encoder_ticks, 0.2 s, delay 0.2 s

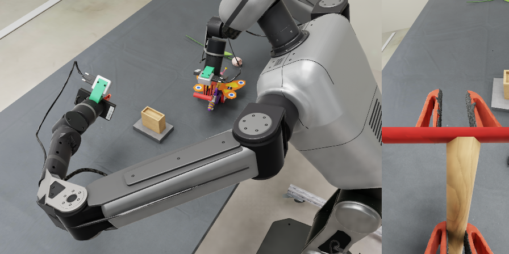R joints 23 130 -47 -11 -61 -17, 303 -135 121, -8 46 -88, 99 17 0, 13. L joints -27 130 -75 -32 18 70, 512 129 238, 34 -86 -38, -91 -20 -35, 18. Camera -115 694 983, 34 -58 -74, -86 -50 0
2313,3523,1519,1927,1350,1850,13,1739,3532,1190,1679,2258,2844,18

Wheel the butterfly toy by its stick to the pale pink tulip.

2321,3469,1512,1963,1359,1796,0,1739,3532,1190,1679,2258,2844,19
